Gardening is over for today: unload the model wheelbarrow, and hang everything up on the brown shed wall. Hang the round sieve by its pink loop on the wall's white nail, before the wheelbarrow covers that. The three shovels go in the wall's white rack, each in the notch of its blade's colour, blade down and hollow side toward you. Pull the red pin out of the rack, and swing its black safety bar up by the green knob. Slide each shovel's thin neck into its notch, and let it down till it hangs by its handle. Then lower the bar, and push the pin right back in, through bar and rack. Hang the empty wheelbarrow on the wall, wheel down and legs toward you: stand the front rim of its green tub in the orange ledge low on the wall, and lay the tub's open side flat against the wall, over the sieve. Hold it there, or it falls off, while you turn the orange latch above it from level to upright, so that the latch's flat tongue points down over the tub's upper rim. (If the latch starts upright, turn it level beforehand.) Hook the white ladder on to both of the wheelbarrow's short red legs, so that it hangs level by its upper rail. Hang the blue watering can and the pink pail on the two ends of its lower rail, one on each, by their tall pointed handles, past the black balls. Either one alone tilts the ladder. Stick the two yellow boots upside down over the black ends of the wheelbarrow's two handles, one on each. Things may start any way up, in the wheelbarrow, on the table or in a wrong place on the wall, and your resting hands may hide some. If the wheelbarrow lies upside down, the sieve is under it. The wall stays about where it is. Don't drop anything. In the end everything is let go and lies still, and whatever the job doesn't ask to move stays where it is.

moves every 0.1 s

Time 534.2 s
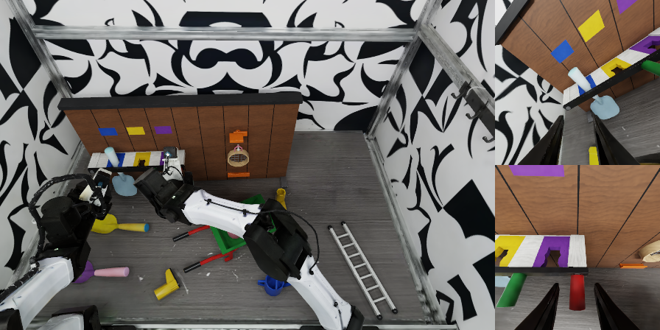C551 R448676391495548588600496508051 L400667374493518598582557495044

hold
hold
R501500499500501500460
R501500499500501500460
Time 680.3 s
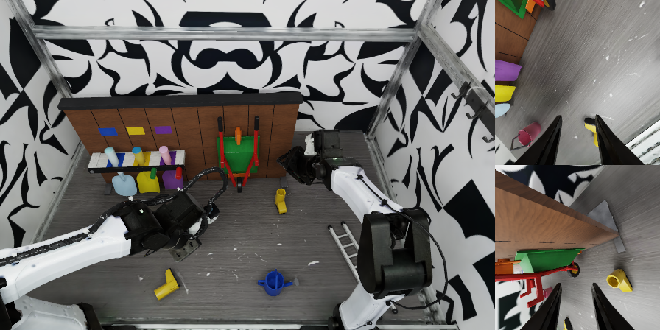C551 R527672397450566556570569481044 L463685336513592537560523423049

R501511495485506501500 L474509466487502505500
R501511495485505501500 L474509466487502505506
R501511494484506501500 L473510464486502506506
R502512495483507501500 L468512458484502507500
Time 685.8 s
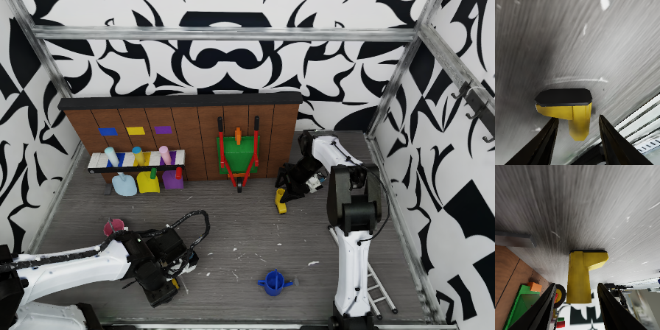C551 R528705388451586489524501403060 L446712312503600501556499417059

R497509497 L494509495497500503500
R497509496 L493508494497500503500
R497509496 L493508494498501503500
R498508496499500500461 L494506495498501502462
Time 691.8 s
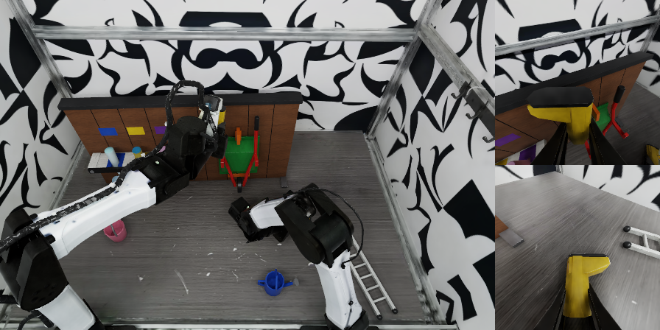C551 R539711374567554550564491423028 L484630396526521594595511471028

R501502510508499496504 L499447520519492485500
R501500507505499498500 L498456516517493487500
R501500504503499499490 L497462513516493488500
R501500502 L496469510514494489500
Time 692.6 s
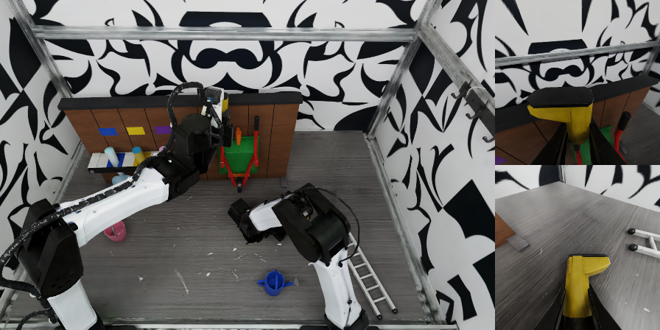C551 R539711376568550554564495424028 L486625402523507597597506477028

L494488501507497494500
L494488501506497494500
R501500500499500500504 L495486501507497494500
R501500500499500500490 L495486501507497494500
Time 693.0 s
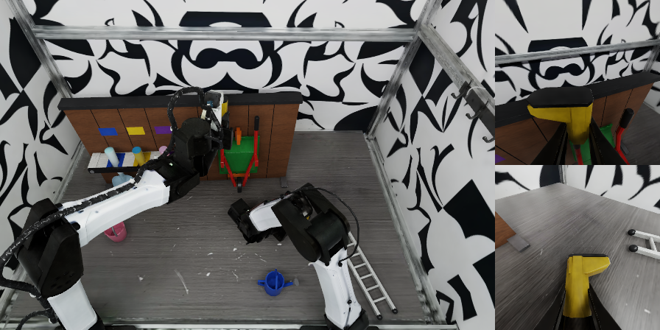C551 R539711376568549554565494424028 L486628402523507597597506477028

R500500499499500500493 L495486501506497494500
R500500499499500500493 L495484501506497495500
R500500499499500500493 L495484501506497495500
L495484501506497495500
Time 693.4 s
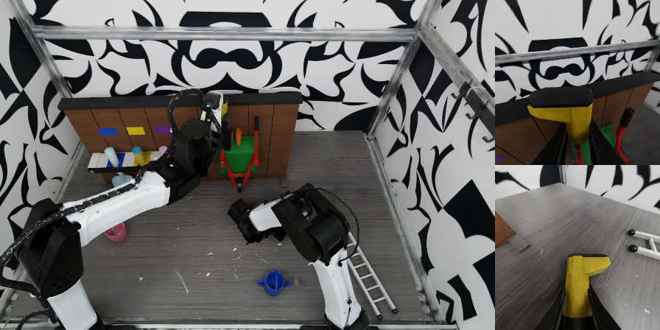C551 R539711376568549554565494424028 L486628402522506597597505477028

L495484501506497495500
L496485501505498496500
L497489501504499497500
L498493500502499498500
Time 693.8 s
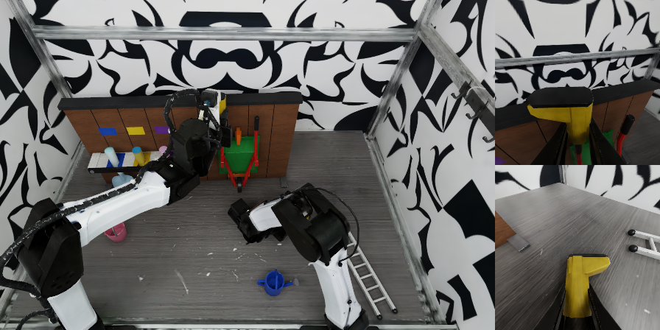C551 R539711376568549554565494424028 L485625403521501598598503479028

L499496500
hold
hold
hold
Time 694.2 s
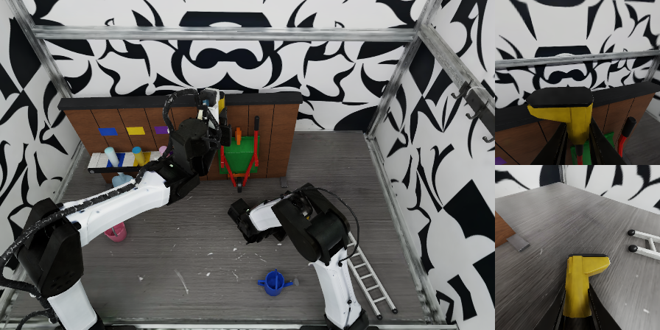C551 R539711376568549554565494424028 L484624403520500598598502480028

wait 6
L500502500
L500505500
L500508500
L500511500
L500514500
L500513500
L500512500
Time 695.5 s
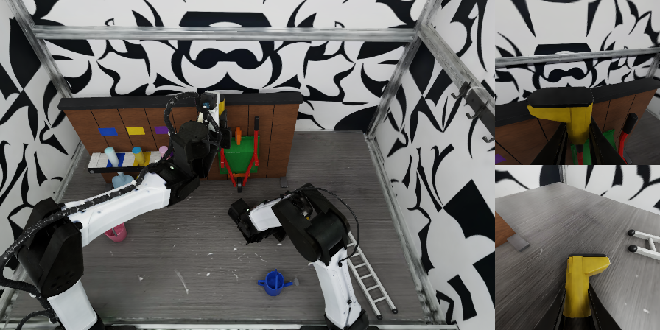C551 R539711376568549554565494424028 L484626403520501598598503480028

L500512500
L500514500
L500515500
L500515501
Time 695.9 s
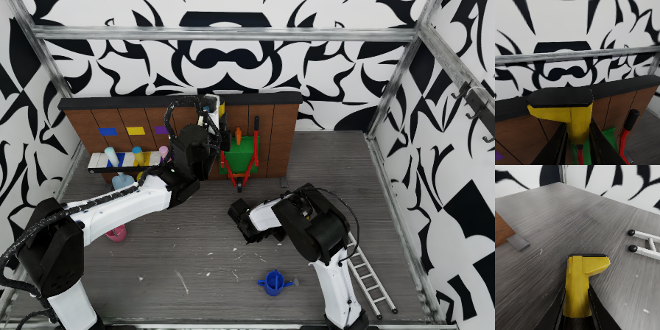C551 R539711376568549554565494424028 L484629402520501598598503480028

L501513501
L500513501
L500513501
L500514500
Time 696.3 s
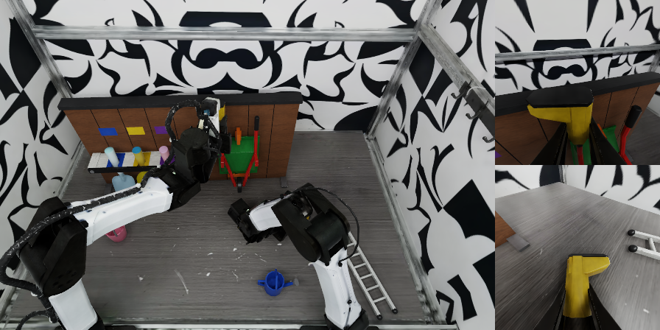C551 R539711376568549554565494424028 L484631402520501598598503480028

L500515500
L500516501
L500513501
L500510501
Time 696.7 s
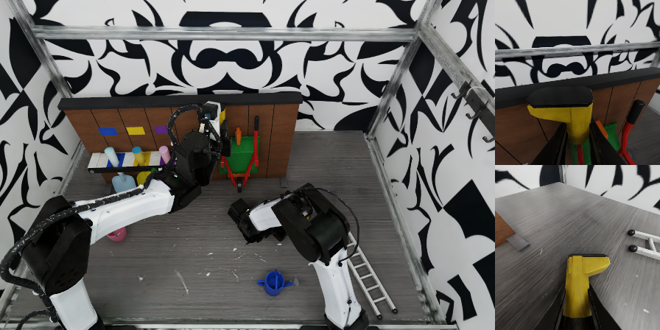C551 R539711376568549554565494424028 L484634403520501598598503480028

L499507500
L499506500
L499506500
L499506500
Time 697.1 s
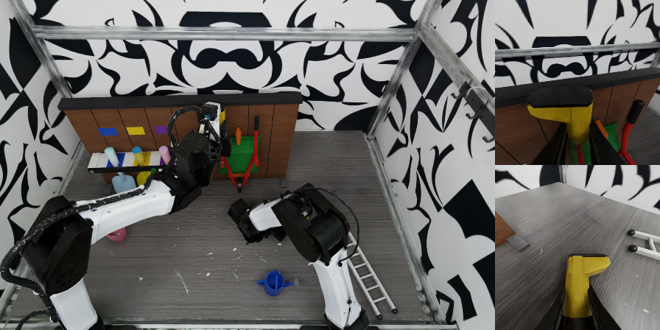C551 R539711376568549554565494424028 L484634402520500598598502480028

L499506500
L499504500
hold
hold
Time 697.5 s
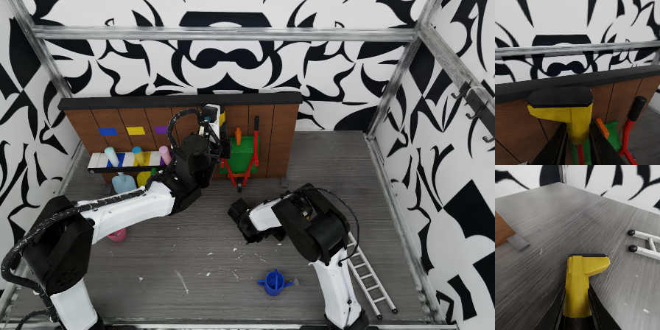C551 R539711376568549554565494424028 L484635402520500598598503480028

hold
hold
hold
hold
R500500500500500500526 L500501500500500500518
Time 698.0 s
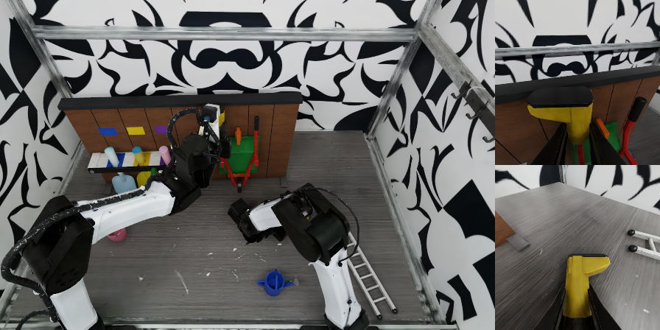C551 R539711376569549554565493424032 L484635402520500598598502480030

R500500500500500500526 L500501500500500500518
R499500501501500501517 L500501501500500500512
R497501503503500503500 L500502500
R497501503503500502500 L500502500
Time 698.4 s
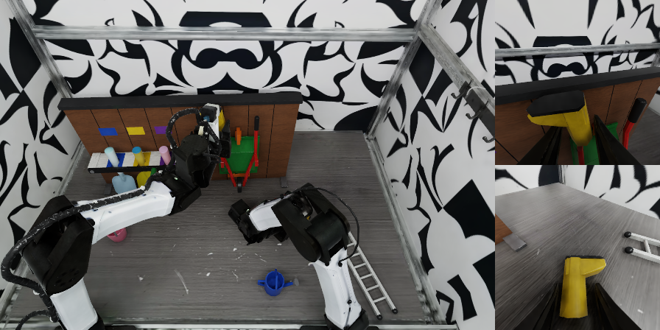C551 R540711375570548553564491424053 L484635402520500598598502480045

R497501503503500502500 L500502500
R497501504502500502500 L501502500
R498501504502500502500
R493496500500500505500 L498502486
R488492496498500507500 L495502471
R488490495497500508500 L493499467
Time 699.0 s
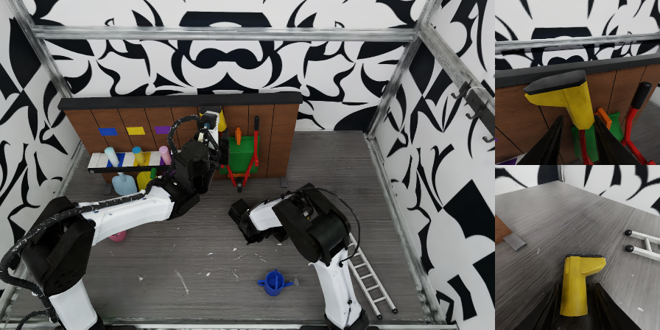C551 R539711375568551552564492424053 L483642399520504598598505480045

R490488496494500511500 L488487462500499497500
R492485498491500513500 L483480460500498494500
R494484501492500513500 L480484464499497494500
R495482504492500513506 L476498468494495495500
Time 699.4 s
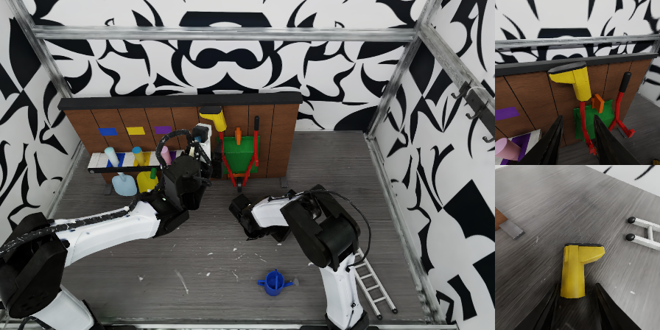C551 R537712372560566545565492424054 L479640388519505598598502481045

R498480506493500512506 L473510473489494495500
R498477508494500512500 L469520472485493496500
R498478508497499508500 L476515478488494496500
R498478509497499508500 L476516477489494496500
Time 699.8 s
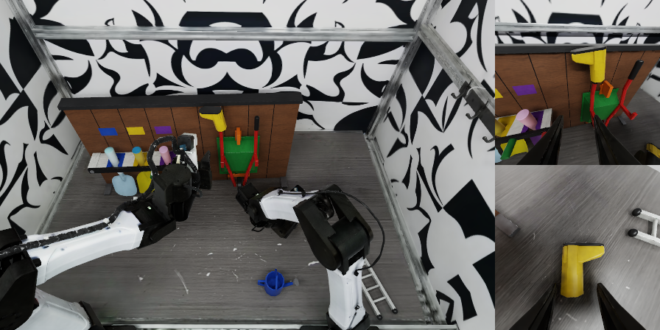C551 R536711372551578537565493425058 L471645382514515598599496486045

R499478508496499509500 L474519476488493496500
R500476509496500511500 L469524471486492497500
R500476510499500508500 L475515477489493497500
R499477510498499509500 L474515476490492497500
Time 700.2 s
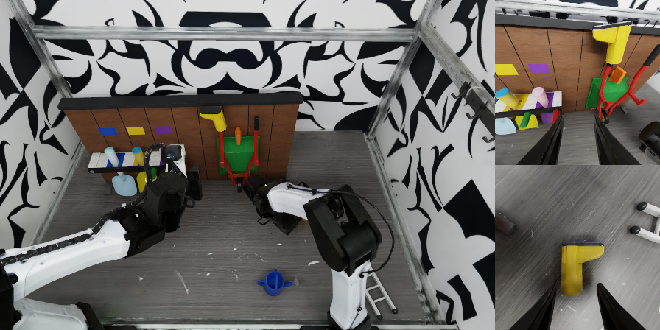C551 R536710371542586529566494425058 L463651376509526596599492493045

R499479509497499509500 L472519475489491498500
R500478510495500511500 L467526471488490499500
R501478511498500508500 L473518477491491499500
R500478510498499509500 L472518476492490499495
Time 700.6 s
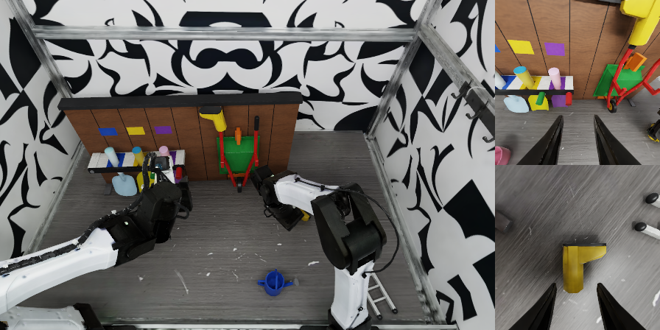C551 R536709372532592521566494425058 L456658370502535594600490501044

R500479508497499509500 L470519475492489499495
R501479509496499511500 L465524470491488500500
R501479511499499508500 L471516476493490500500
R501480510498499508500 L470516476493490501500
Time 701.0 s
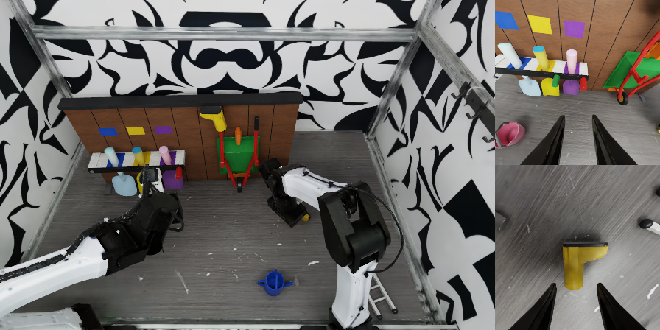C551 R536708372521597513566495425058 L448664363495543590599489511040

R501481509497498509500 L469518475493489501500
R502480510496499511500 L464523471493487502500
R503483509497499507500 L470518476495490502500
R503486507496499507500 L469518476496489503500
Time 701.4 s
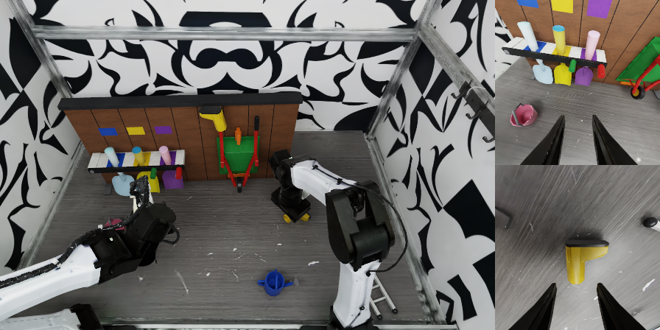C551 R535705372510599507566499425058 L441671357487549586598491520040

R502489506494498508500 L467518475496488503500
R503490506493498510500 L463520472496487504500
R505492506495499507500 L468514477497489504500
R503494504497498503500 L467515477498489504500
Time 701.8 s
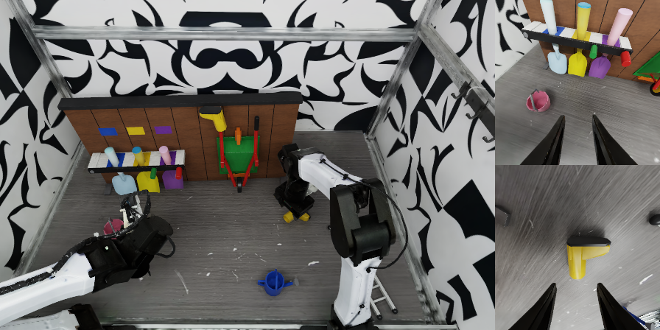C551 R535704373498600499566500425058 L433678351479553582595493529040

R502494504 L466516475499488505500
R502495506 L462520471499487506500
R504495508502499497500 L468514477499490506500
R505495509503499497500 L466513478500489506495
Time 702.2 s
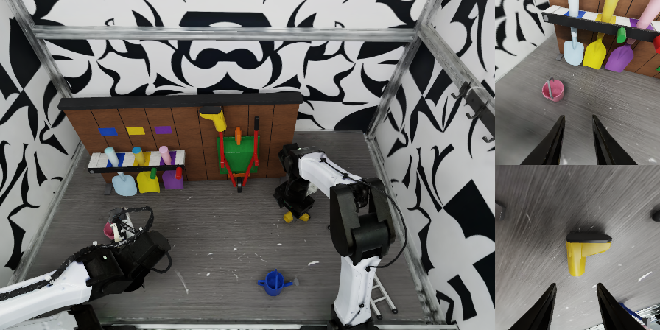C551 R534704372496600497567500426058 L425685344470554578592496538039

R505495508503500497500 L466512478501490506495
R505497505502500497500 L465514477502490507500
R505499503501500497500 L468511479502491507500
R504500502 L473507491502493506500
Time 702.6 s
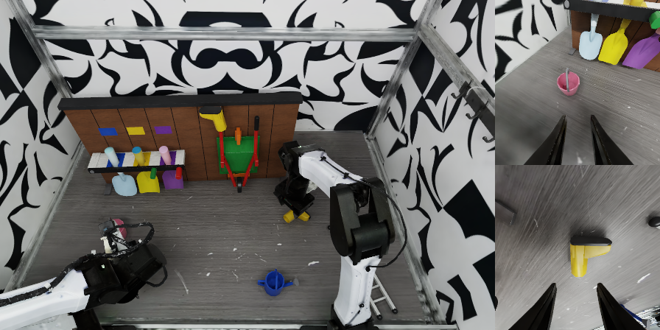C551 R535703374498600499568500426058 L418691339463554575589498545036

R502500501 L478503501503495505500
L482501507503497505500
L488499509502499505500
L493499509501501504500
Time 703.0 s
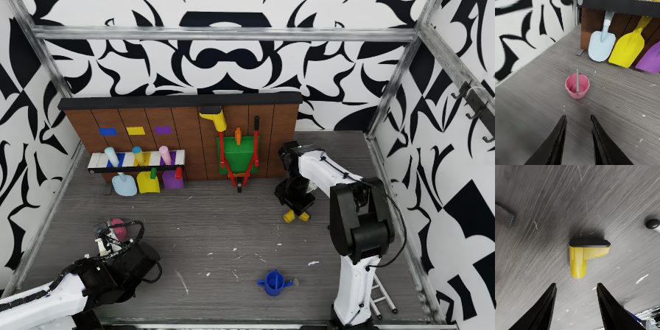C551 R536703374500600499568500426058 L413693340458552574587498550036

L495499508501502504500
L495501506500502503500
L495502506500502503500
L496501506500502502500
